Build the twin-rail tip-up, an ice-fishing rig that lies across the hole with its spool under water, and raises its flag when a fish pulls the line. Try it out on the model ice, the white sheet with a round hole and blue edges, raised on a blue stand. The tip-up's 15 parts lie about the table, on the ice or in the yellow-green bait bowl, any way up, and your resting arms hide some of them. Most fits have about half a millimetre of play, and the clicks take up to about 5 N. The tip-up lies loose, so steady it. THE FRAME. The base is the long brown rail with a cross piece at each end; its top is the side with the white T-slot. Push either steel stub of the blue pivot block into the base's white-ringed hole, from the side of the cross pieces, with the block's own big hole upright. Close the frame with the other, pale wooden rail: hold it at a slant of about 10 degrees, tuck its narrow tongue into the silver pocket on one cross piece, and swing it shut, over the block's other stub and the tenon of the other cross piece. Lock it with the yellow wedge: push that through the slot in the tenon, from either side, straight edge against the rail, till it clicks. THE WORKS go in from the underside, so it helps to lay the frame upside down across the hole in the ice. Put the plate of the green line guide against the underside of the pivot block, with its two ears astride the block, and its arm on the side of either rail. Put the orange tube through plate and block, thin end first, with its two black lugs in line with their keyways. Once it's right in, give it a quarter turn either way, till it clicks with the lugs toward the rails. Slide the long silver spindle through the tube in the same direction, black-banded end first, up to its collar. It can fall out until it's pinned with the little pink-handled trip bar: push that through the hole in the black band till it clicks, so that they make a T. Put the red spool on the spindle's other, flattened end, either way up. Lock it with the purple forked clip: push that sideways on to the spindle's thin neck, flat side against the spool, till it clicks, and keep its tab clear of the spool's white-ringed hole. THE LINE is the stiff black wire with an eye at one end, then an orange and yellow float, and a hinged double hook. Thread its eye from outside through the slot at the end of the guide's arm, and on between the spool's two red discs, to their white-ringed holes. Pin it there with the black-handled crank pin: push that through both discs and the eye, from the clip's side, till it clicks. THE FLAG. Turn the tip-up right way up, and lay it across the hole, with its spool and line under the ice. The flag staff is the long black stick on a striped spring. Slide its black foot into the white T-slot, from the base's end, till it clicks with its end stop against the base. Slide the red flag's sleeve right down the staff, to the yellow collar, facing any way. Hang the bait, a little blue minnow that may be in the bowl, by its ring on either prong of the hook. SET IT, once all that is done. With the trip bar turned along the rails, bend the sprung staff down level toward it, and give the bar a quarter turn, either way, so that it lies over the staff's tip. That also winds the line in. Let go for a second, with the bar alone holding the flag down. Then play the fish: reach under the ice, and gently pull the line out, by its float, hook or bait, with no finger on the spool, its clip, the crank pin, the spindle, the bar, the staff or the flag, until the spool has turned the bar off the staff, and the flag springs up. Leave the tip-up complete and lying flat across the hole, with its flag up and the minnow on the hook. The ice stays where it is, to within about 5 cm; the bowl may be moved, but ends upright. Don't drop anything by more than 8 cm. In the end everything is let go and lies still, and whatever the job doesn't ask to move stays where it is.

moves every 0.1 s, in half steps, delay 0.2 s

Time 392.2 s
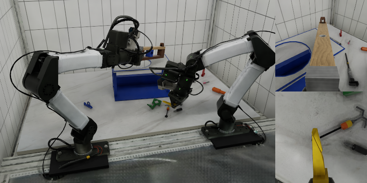C529 R542650494478592532559487579013 L503596513549526583586499449024

R511448570553460512490 L510510492502506500490
R507448571553460512490 L510510492502506500490
R500448574553460512490 L510510492502506502490
R489448577550458515490 L510512492502506502490
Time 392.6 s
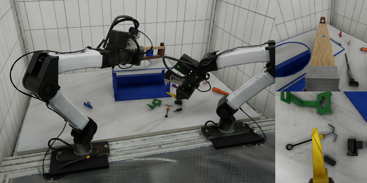C529 R547645504466582546548474583013 L503596513549526583586499449024

R476444579547452519490 L510512492502506502490
R470438577549448521490 L510512492500506502490
R467428575552446524490 L510512492500506502490
R471420567556446523490 L510512492500506502490
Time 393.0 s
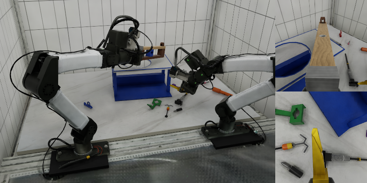C529 R552642518458572555541461583013 L503596513549526583586499449024

R476414562561446520490 L510512492500506500490
R479410559566448517490 L510512492502506500490
R479408557566450515490 L508512494
R475402558566452515490 L508512494
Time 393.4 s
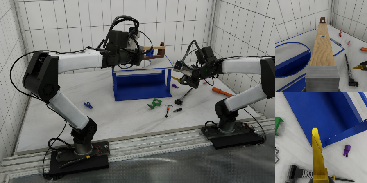C529 R553636529444557560531447579013 L503596513550526583586499449024

R472396561566454517490 L508510494
R470404544556460515490 L508510494
R468396550558462515490 L508510494
R470384559562462518490 L506508493
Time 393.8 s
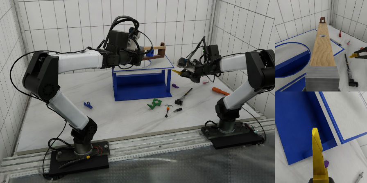C529 R554631539433543560523435572013 L503596513550525583586499449024

R475394556554466516490 L505504495
R483400560558466515490 L503504495
R484402562562462514490 L503504495
R494410574567460511490 L503504497
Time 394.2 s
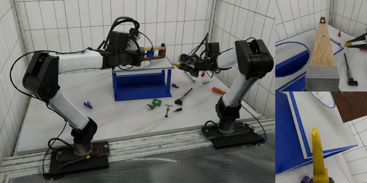C529 R552625548424531558520427565013 L504597513550526583586499448024

R497414577570458509490 L503504497
R490414574570458509490 L503504497
R481416565566460507490 L503504495
R481426539554468504490 L503504497
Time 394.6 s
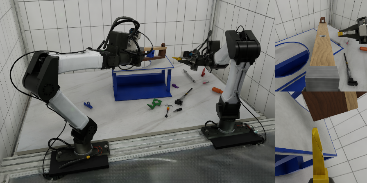C529 R553620562415515551517417553013 L504597512550526582585499448024

R479434530546474504490 L503504497
R480444526538480502490 L503504497
R478456532532484503490 L503502497
R481462529524486503490 L503504497
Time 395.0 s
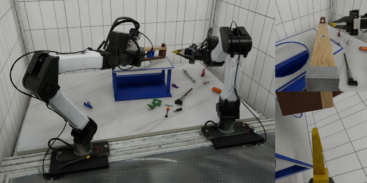C529 R551614572408502540514408536013 L504597512551526582585499448024

R486468515520488502490 L503504497
R485470513518490504490 L503504497
R483474511516490504490 L503504497
R483476513514490503490 L501504496
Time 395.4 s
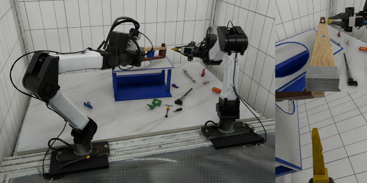C529 R550612577407498537513405529013 L504597512551526582585499448024

R483476513514490501490 L501502496
R481476510514490501490
R479478512514490503490
R480482508512492503490
